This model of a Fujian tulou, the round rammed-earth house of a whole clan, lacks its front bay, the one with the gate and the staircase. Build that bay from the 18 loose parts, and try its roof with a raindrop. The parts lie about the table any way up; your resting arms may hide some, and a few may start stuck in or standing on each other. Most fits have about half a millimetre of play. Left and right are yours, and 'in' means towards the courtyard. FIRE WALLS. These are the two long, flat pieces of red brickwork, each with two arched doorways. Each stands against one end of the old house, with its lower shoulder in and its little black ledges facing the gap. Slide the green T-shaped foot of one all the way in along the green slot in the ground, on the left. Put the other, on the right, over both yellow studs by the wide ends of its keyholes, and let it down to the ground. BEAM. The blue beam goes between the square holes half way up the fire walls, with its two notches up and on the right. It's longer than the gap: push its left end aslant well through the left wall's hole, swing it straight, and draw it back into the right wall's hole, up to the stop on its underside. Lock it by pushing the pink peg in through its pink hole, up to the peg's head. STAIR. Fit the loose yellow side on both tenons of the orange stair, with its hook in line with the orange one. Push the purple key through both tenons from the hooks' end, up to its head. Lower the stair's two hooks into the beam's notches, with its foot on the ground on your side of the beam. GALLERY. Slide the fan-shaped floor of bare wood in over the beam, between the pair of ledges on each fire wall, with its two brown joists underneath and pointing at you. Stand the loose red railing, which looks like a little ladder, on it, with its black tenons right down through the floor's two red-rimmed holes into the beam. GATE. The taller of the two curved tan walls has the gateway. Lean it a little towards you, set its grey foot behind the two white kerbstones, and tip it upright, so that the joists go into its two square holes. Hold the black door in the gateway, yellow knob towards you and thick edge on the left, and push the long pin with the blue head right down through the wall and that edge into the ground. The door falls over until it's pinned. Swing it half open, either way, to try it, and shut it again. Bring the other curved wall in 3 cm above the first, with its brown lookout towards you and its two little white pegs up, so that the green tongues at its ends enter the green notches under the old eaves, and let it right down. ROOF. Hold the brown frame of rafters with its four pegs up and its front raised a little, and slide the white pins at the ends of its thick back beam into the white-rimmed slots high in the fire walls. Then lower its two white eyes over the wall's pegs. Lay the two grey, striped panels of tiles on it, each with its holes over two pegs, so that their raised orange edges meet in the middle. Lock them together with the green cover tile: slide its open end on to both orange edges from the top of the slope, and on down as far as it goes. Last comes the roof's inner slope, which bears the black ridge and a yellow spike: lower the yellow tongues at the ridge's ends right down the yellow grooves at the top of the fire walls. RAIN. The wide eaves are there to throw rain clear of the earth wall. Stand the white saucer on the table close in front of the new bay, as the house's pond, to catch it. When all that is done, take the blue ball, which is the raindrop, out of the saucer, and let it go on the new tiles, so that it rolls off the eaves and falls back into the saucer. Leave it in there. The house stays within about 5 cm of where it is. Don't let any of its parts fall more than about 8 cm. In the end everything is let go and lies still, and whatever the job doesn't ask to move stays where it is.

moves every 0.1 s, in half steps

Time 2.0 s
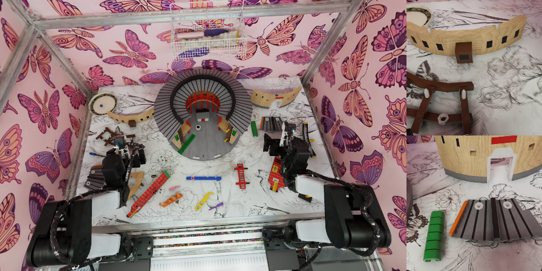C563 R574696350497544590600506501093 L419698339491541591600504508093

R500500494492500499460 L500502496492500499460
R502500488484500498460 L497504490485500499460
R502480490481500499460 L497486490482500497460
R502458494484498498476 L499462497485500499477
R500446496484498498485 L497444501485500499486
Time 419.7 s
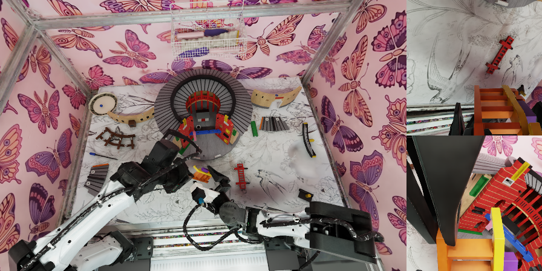C563 R495678302446516583565445553075 L487675299554582519565445553006

R491490507
R493492508
R493490508
R493492508
R493492506
R497496503502502501460
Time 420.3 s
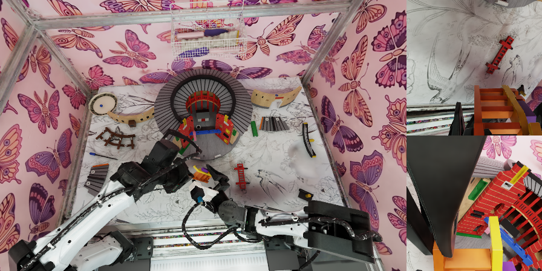C563 R494677303446515583565445552066 L487675299554582519565445553006

R499498502500502500460
R500500500500502500460
R500500500500502500460
R500500500501500498460
R500500500500500500460
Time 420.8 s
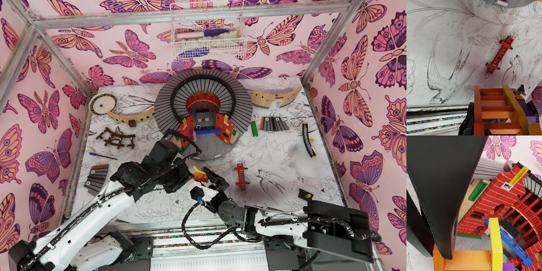C563 R494677303446515583565445552049 L487675299554582519565445552006

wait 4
L500500500499500502514
L500500500499500502509
L500500500500500500507
hold
hold
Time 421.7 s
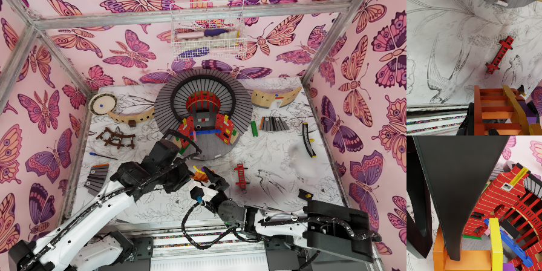C563 R494677303446515583566445552049 L487675299554582519565445553015

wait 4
L493494495499500502500
L486488493
L481478489
L476468489
L474454490
L472446489
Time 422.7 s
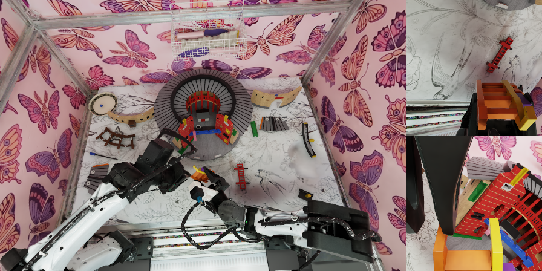C563 R494677303446515583566445552049 L483671299553582520564445554015

L480460490
L487478489
L494494487
L497496490
L498494493
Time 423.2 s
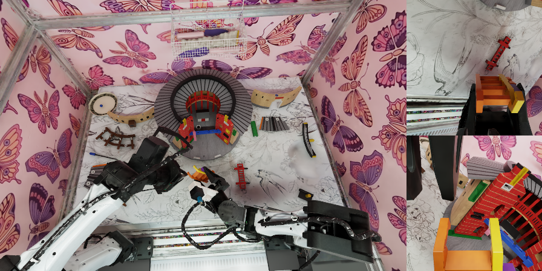C563 R494677303446515583565445552049 L481668298553583520565446554015

L500494494
L501492496
L503492499
L502494501
hold
